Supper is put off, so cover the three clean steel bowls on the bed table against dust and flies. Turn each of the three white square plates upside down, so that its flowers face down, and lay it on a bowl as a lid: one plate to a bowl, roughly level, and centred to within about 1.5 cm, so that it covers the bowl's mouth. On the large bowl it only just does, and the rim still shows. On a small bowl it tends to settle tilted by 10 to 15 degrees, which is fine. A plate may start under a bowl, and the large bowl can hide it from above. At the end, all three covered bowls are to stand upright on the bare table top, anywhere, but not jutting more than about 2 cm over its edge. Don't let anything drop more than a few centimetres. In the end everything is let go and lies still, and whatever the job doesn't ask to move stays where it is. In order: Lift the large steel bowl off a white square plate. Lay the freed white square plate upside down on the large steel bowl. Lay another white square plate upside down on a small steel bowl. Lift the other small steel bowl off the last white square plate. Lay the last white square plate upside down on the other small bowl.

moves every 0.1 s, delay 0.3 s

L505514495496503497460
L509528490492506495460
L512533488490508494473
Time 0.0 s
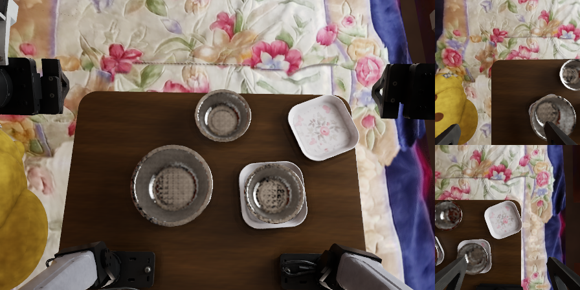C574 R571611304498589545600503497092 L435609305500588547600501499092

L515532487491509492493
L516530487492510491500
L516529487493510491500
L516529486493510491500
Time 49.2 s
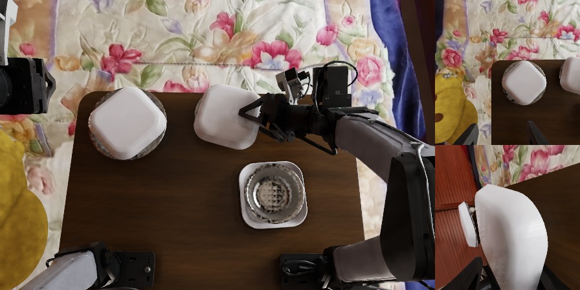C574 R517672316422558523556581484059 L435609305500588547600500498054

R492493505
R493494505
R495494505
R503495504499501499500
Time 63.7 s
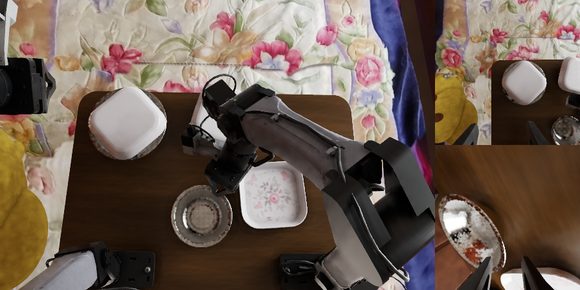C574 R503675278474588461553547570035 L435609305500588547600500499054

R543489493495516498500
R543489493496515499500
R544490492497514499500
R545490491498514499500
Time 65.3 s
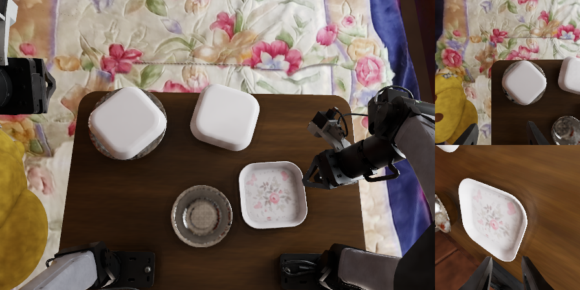C574 R550671280451585484583552520035 L435609305500588547600500499054

R507499492500506498500
R505501492501508498500
R505504494502512499500
R506503497503512499500
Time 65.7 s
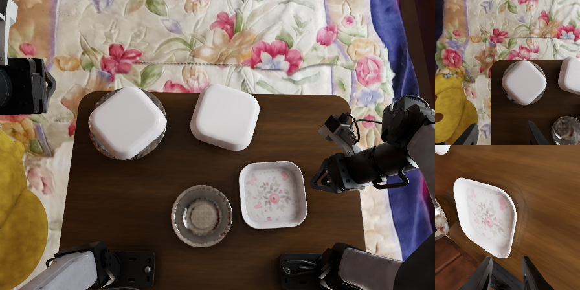C574 R553671278449585487584552515035 L435609305500588547600500499054

R505501501503510499500
R503498503503507499500
R502497503503505499500
R502496502502504499500
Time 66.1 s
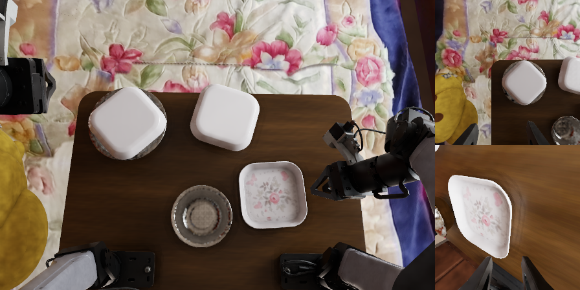C574 R554673276448585491585552509035 L435609305500588547600500499054

R502496501501504499500
R502496501501504499500
R502497501501503499500
R501498500
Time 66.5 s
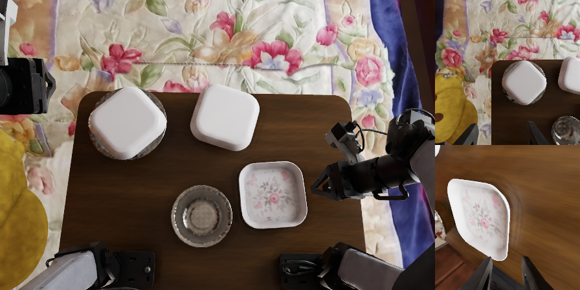C574 R554673276448585493585552508035 L435609305500588547600500499054

hold
hold
hold
R493511499500501500500
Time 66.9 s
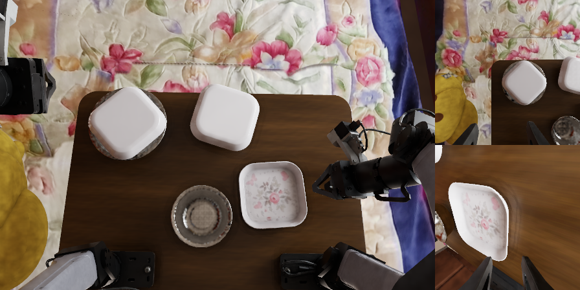C574 R555673277449586496586551507035 L435609305500588547600500499054

R487522499500502501500
R484527500
R486525506
R490520510504501499500
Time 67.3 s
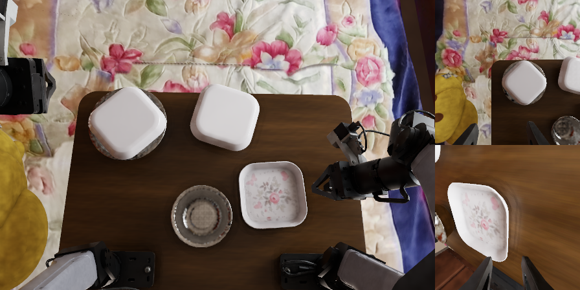C574 R554674276448586496585552505035 L435609305500588547600500499054

R492518510503501499500
R494515508502501500489
R495513506501500500489
R496509505501500500493
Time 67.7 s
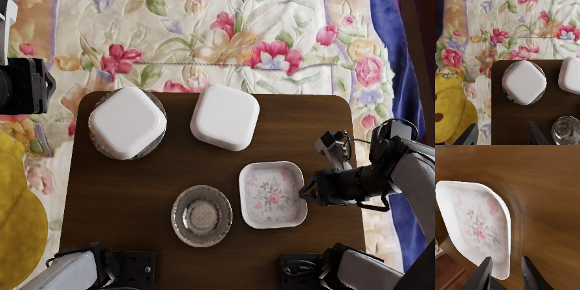C574 R550680274448585496585552504035 L435609305500588547600500499054

R497507504
R498505504500499500491
R498504503500498500491
R498504502500498500495
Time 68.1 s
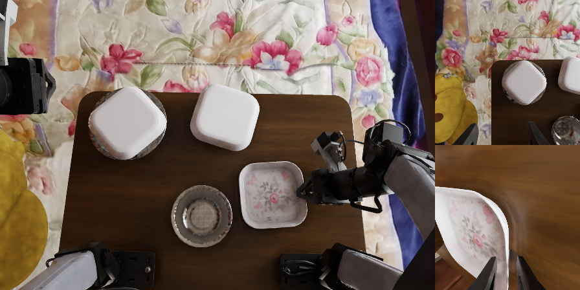C574 R548684276448586498585552503024 L435609305500588547600500499054

R498503502
R499503501
R499502501
R500501501500500500493
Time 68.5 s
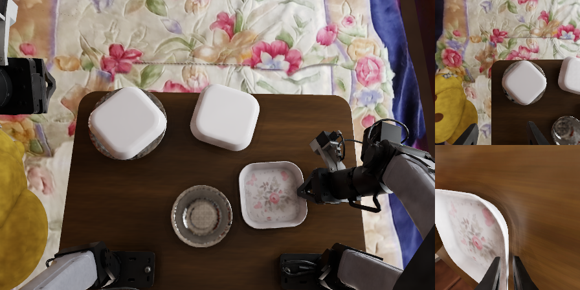C574 R548684276448586498586552503015 L435609305500588547600500499054

R500500500500500500493
hold
hold
hold
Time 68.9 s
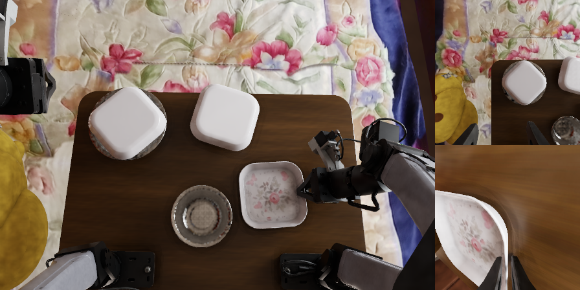C574 R548685276448586498585552504010 L435609305500588547600500499054

hold
R500500499499500500491
R500500499499500500491
R502501499
R503502499
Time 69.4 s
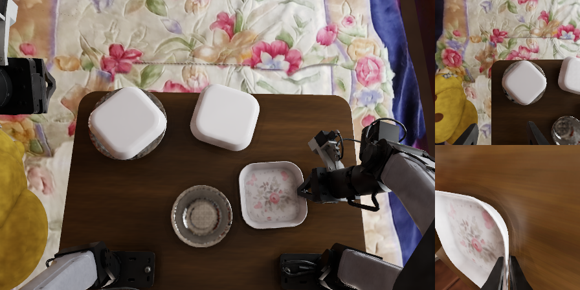C574 R547685276448585498585552504008 L435609305500588547600500499054

R503502499
R503495500506497495497
R502488500513494492497
R500479502519492490497
R499474503522491489498
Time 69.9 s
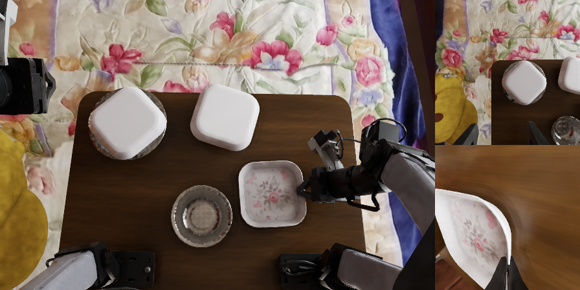C574 R547684277446584499584554504003 L435609305500588547600500499054

R497472504522491489498
R494471502520491490498
R490468501519491491498
R488466502518492492498
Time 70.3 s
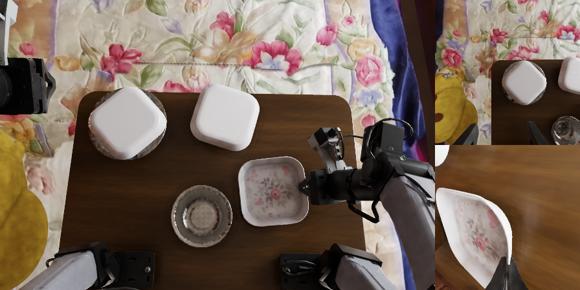C574 R547677279455588513589542519002 L435609305500588547600500499054

R487462505519493492498
R487456510521494492498
R486450515523495491498
R486446518525496491498
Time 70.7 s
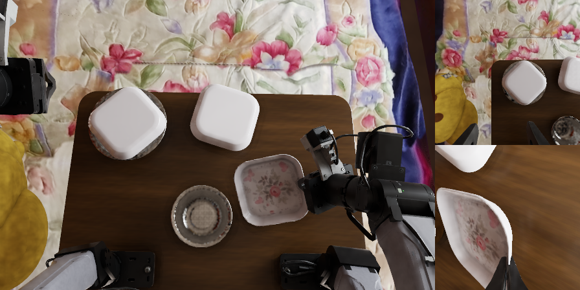C574 R544670279462589526589528536002 L435609305500588547600500499054

R485446519525497491498
R486445520526498491498
R486443521527499491498
R485439523529499491498
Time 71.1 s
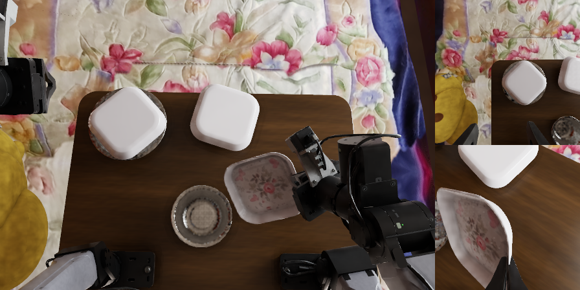C574 R537657280468586539585509551002 L435609305500588547600500499054

R485437524530500492498
R484436526530501493498
R483438526530501493498
R481438526531501494498
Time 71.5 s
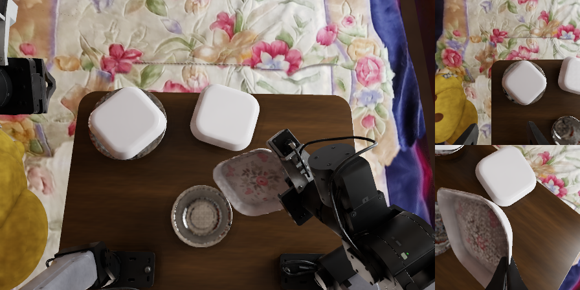C574 R531645281473581552579487561002 L435609305500588547600500499054

R479438524532500495498
R479436522532500496498
R478437520532499496498
R478438518532498496498
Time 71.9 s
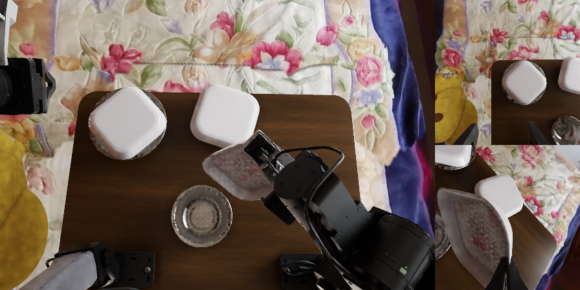C574 R525634284479572566570464562002 L435609305500588547600500499054

R478443515531498495498
R478445512531497495498
R478449508530497496498
R479453506530497496498
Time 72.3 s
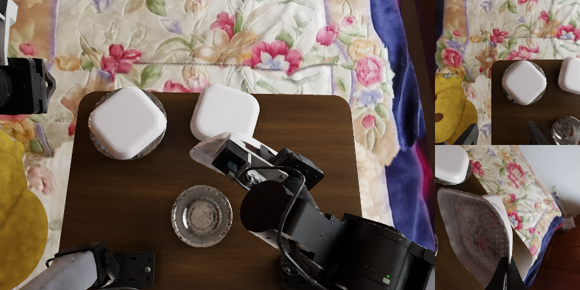C574 R517625287481558579558442557002 L435609305500588547600500499054

R481464501528497495498
R482475498527497493498
R483486492525496492498
R484490489525496492498
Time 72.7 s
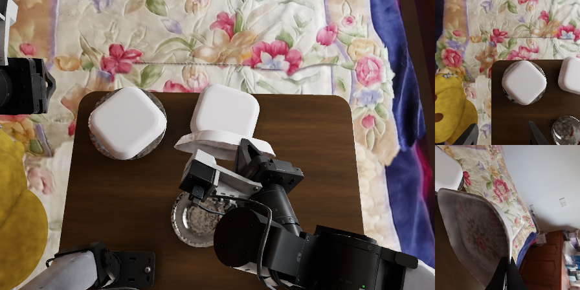C574 R509617287479541589545423546002 L435609305500588547600500499054

R486495485523496494498
R489498483521496495498
R491501481518496497498
R493504480516496498498
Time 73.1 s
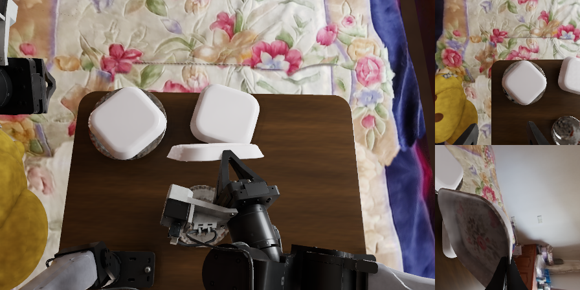C574 R503621282474526593524408532002 L435609305500588547600500499054

R495500484512498501498
R496501484509497502498
R496500484507497504498
R496504484505497503498
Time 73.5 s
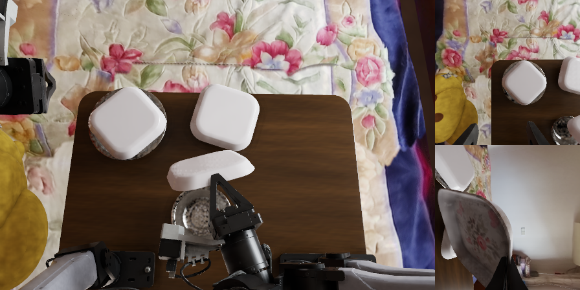C574 R499630275467515593506402517002 L435609305500588547600500499054

R496504486504498503498
R498498491502499505498
R497494492501498505498
R496492493500498505498
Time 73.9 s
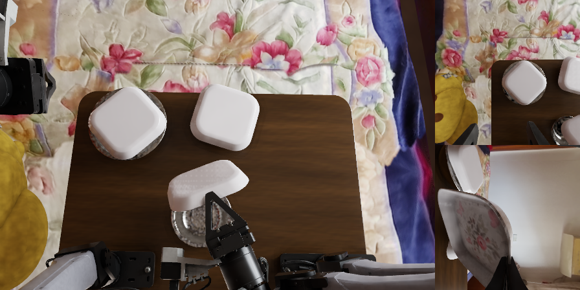C574 R497636269461510592497401510002 L435609305500588547600500499054

R494493493499497504498
R494494494499497503498
R493494494498497502498
R492494493498496502498
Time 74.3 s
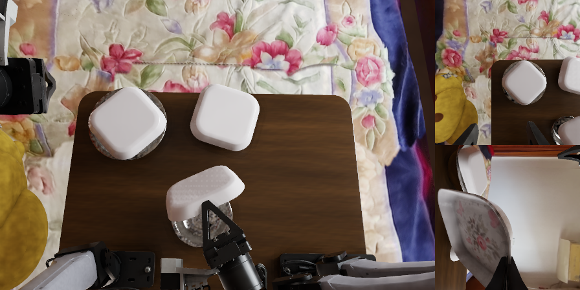C574 R495638266458510590494401508002 L435609305500588547600500499054

R490494492498495502498
R489491492497495504498
R490489494497496505498
R491487495497498506498
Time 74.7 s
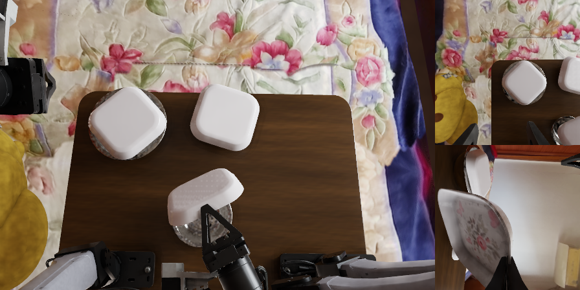C574 R495639264456511589490401508002 L435609305500588547600500499054

R492486496497498507498
R492486497497499508498
R493486498497499508498
R493486498497499508498
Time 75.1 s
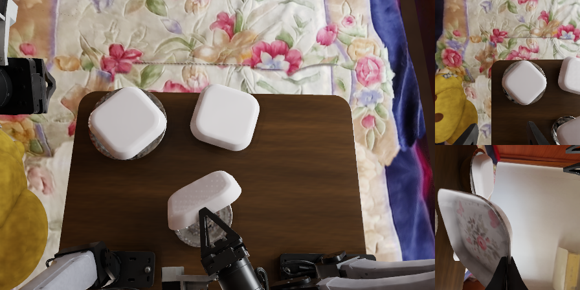C574 R494640263454513588486401508002 L435609305500588547600500499054

R494487498498499507498
R496491499498499506498
R498494499499500504498
R499494499499500504498
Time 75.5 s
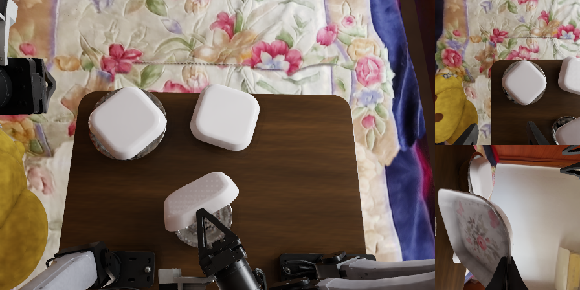C574 R493639263453513587489401509002 L435609305500588547600500499054

R499495500499500504498
R500496500500500503498
R500498500
hold
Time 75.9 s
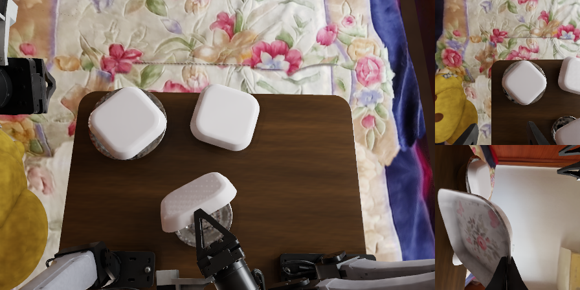C574 R492638263453513587491401509002 L435609305500588547600500499054

R501502500
R502503500
R502503501
R502503501
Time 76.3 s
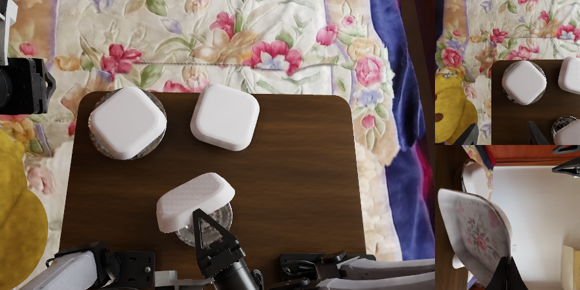C574 R492636262452511587495401510002 L435609305500588547600500499054

R502503501
R502503501
R502503501
R501510500500499500498
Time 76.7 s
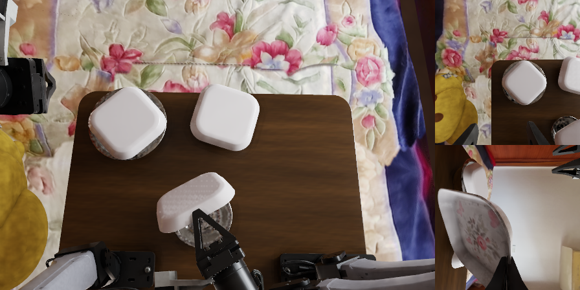C574 R492636262452511587494401510002 L435609305500588547600500499054

R501518499500498500498
R500522499
R497521498
R496516498
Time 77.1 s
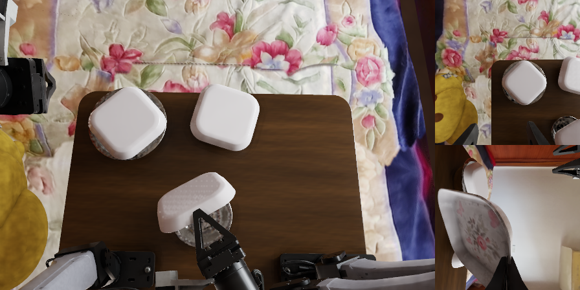C574 R492636262452511587494401510002 L435609305500588547600500499054

R496513498499498502498
R497509498499498502498
R497508498
R497505498
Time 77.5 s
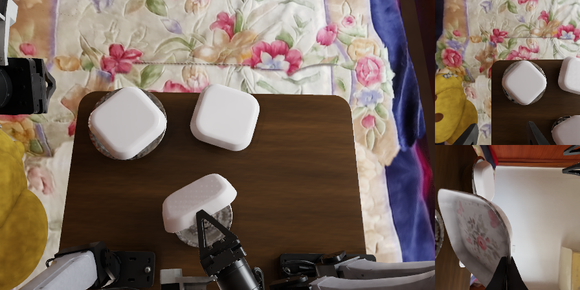C574 R493644263452511587493401509002 L435609305500588547600500499054

R497505498
R497505498
R497505498
R498506498
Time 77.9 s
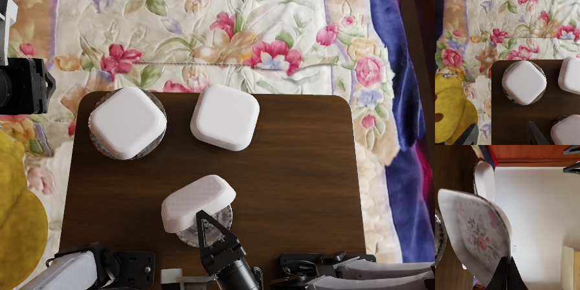C574 R492645263451510587495401509002 L435609305500588547600500499054

R498505499
R498505499500498498514
R499503499500499499511
R499502500500499499508
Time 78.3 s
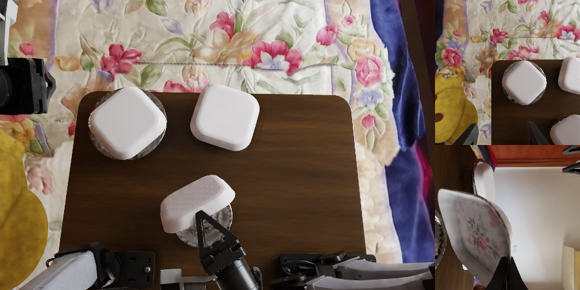C574 R492645262451510587495401509002 L435609305500588547600500499054

hold
hold
hold
R503505499498501499506
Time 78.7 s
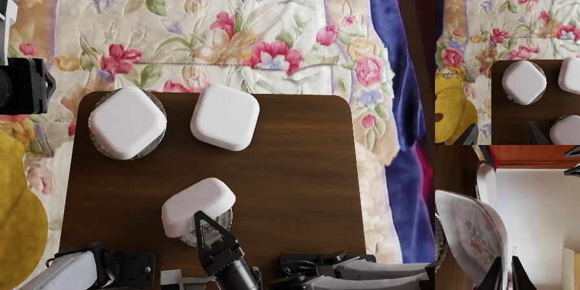C574 R492646262450511586494401509013 L435609305500588547600500499054

R506509498497502497506
R510514494494503496509
R512514490493503496506
R513514488491504497510
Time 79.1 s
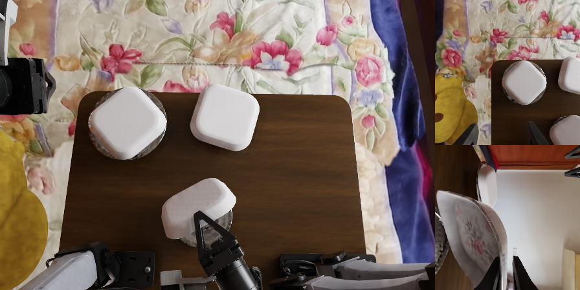C574 R492647262450512585493401510016 L435609305500588547600500499054

R516517488490505496507
R518521490489506494511
R518525491489506492507
R515528492488505492512
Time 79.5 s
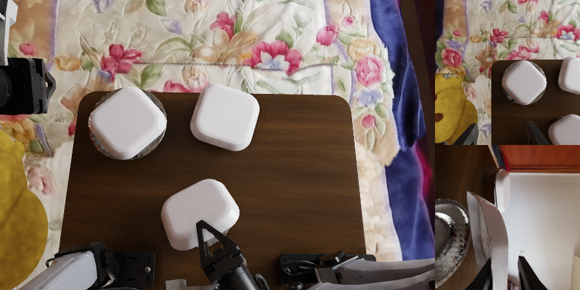C574 R493653257448522583488402519028 L435609305500588547600500499054

R512527493487504493508
R507528493486503494505
R502528492486502495500
R503521493485501490509
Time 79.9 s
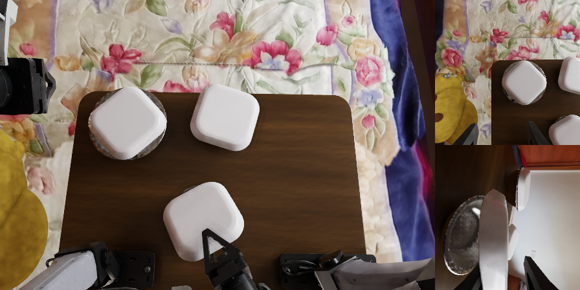C574 R496662253452536580482407531042 L435609305500588547600500499054

R507514495484500485508
R506507497482500485512
R505503497482500486508
R500498501489500492505
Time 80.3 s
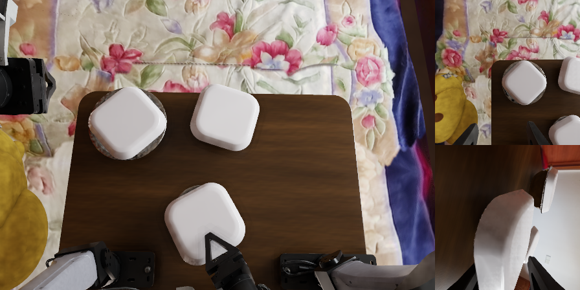C574 R498672250456552573474414545051 L435609305500588547600500499054

R496494505496500497500
R494493508
R493492510
R494492509
